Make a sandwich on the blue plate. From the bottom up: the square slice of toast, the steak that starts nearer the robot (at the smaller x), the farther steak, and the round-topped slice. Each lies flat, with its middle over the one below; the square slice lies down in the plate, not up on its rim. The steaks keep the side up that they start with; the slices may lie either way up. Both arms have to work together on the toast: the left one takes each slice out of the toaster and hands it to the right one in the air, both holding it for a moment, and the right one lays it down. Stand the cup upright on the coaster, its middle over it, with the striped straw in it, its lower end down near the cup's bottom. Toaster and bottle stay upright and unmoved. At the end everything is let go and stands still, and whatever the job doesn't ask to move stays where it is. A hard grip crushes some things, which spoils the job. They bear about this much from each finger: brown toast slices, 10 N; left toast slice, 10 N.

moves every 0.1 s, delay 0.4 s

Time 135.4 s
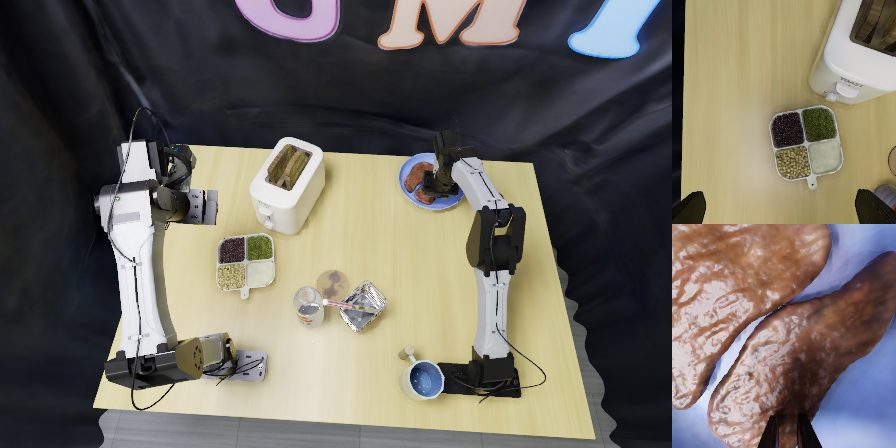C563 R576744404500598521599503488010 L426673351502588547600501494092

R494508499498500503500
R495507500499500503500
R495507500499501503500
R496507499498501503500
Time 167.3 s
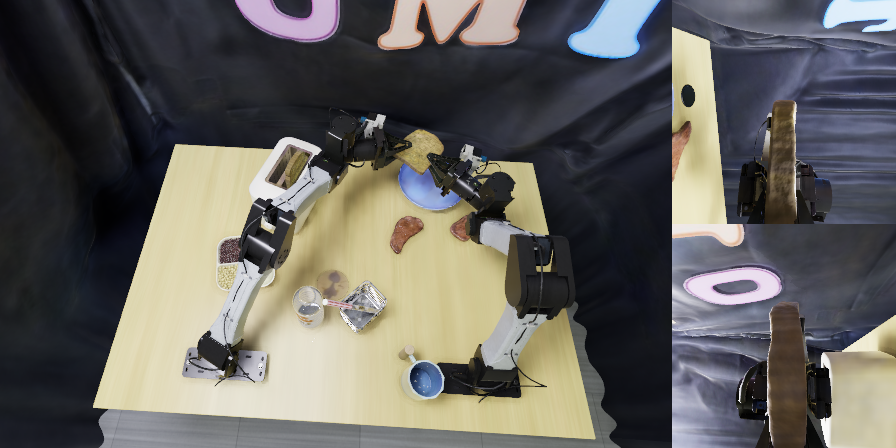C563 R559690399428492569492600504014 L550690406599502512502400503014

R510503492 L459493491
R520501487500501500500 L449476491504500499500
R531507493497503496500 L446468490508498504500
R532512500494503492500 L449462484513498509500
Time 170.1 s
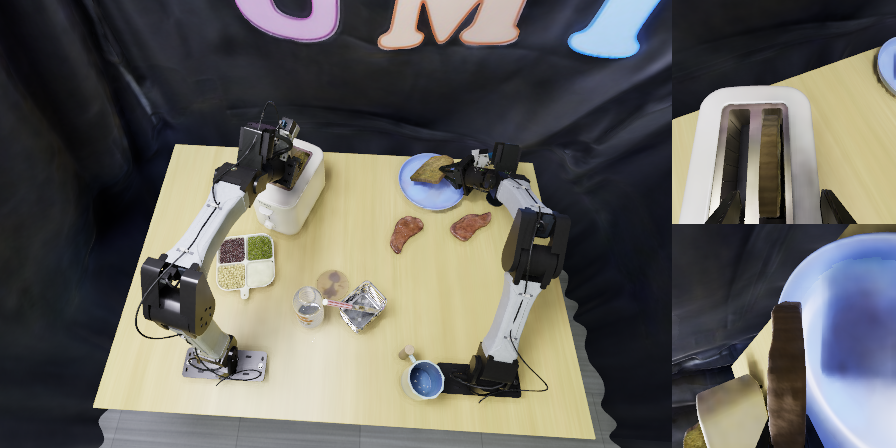C563 R580728415436552556537585464014 L474691395533567566590499456050

L499494500
L499495500
L499495500
L499495499
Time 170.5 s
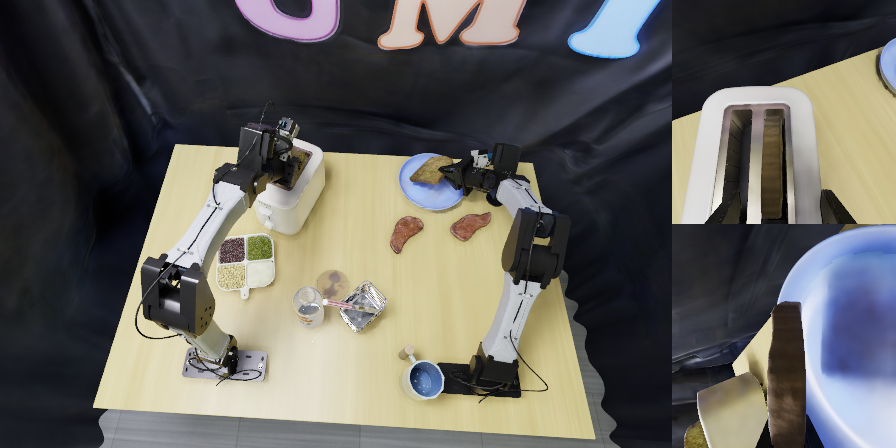C563 R579728414435552555537585464014 L474691395533567567590499457050

L500496499
L500496499
L500495499
R502508501 L500495499
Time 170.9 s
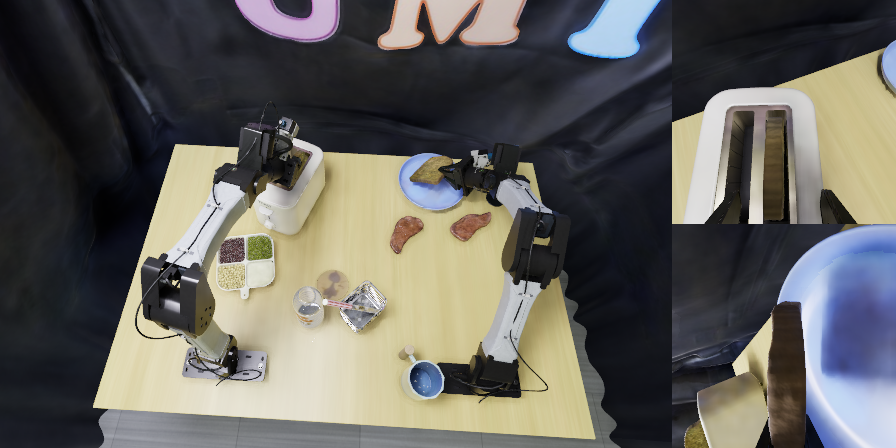C563 R579728414435552555537586464014 L473691395532566567590500457050

R503518502 L500496499
R503523502 L500498500
R502526501
R500520500
R500511501
R500505502
R500504502
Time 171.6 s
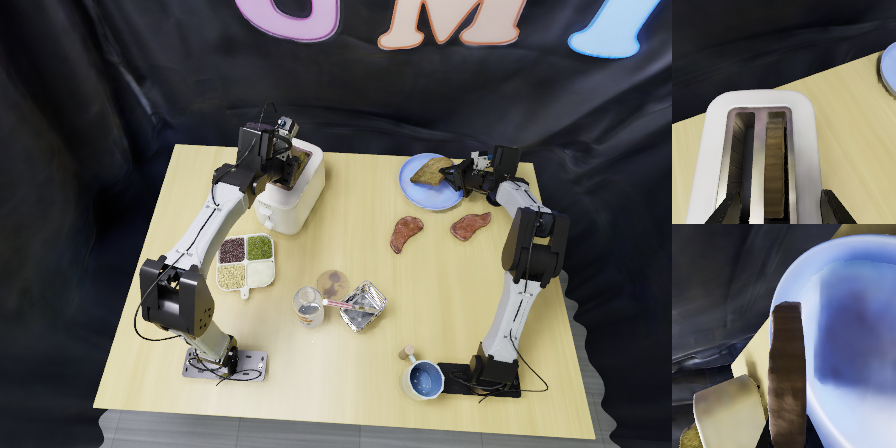C563 R580731415435551556537586464014 L473690395532566568590500457050

R500504502
R500504502
R500504501
R500503501
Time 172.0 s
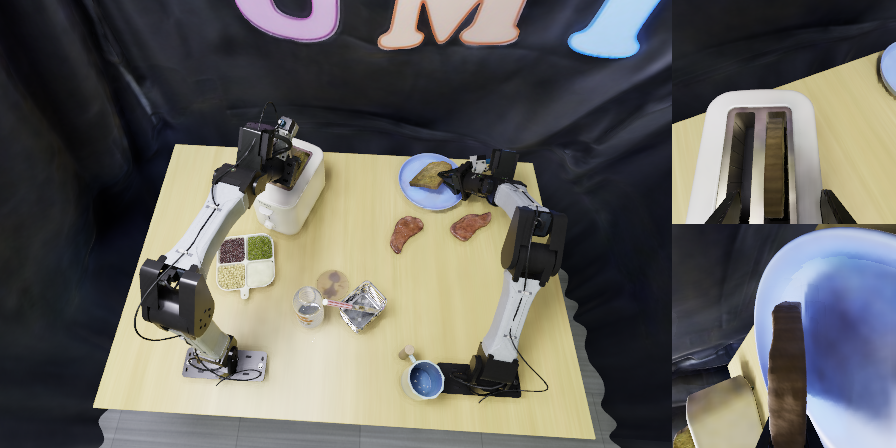C563 R580734414435552555537585463014 L473690395532566568590500457050

hold
hold
hold
hold
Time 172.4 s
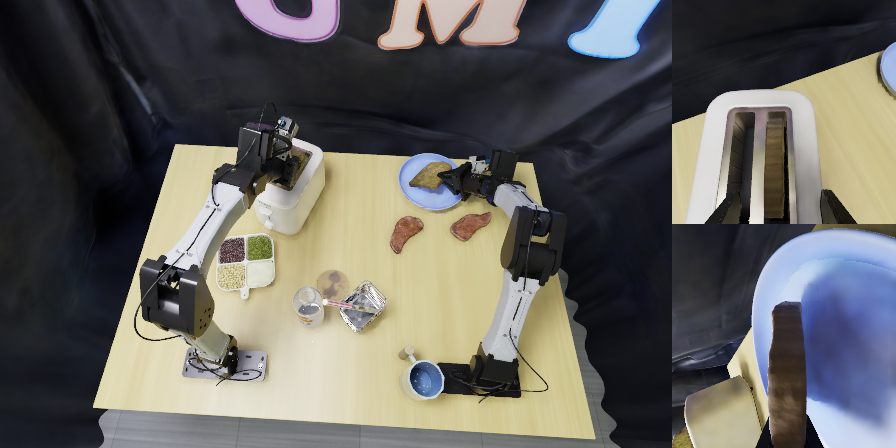C563 R580735414435552555537585463014 L473690395532566568590500457050

R500499501501500500519
R500499501501500500519
R506500495499500499511
R512501490497500497500
R518500485496500496500
